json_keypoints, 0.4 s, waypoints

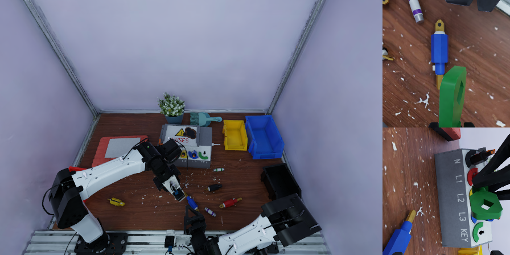R 80 -46 115, 87 41 -26, 33 -12 94, 66. L 173 5 141, -17 -35 -92, -59 79 -19, 21. Camera -117 -69 877, 64 1 -77, 0 -100 -1
{"right": {"points": [-25.3, -95.2, 145.5, 65.2, -40.4, 74.4, 93.8, -50.7, 155.1]}, "left": {"points": [194.1, 46.9, 251.4, 161.4, 20.7, 137.1, 185.3, -11.2, 144.8]}}

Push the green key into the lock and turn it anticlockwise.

{"right": {"points": [-25.0, -96.6, 145.9, 68.5, -43.3, 77.5, 94.2, -53.1, 159.3]}, "left": {"points": [195.8, 32.5, 226.3, 154.9, 11.4, 114.5, 169.9, -13.8, 117.6]}}
